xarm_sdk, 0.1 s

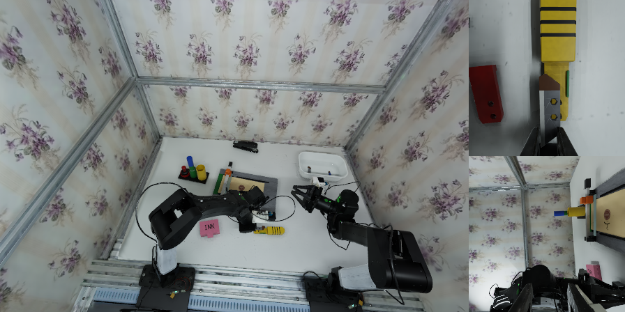R 307 -164 191, 45 89 -3, -6 0 -100, 32. L 210 -5 32, -1 -33 -94, -100 -7 4, 18. Camera -127 58 889, 65 4 -76, 7 -100 1
right.set_servo_cartesian([306.8, -163.5, 190.9, -91.5, 2.8, -26.7])
right.set_gripper_position(284)
left.set_servo_cartesian([210.0, -5.3, 32.3, 177.8, -19.1, -85.2])
left.set_gripper_position(161)

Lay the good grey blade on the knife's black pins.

right.set_servo_cartesian([306.9, -163.5, 190.7, -91.5, 2.9, -26.7])
right.set_gripper_position(289)
left.set_servo_cartesian([205.4, -4.1, 35.2, 179.5, -18.6, -86.8])
left.set_gripper_position(134)
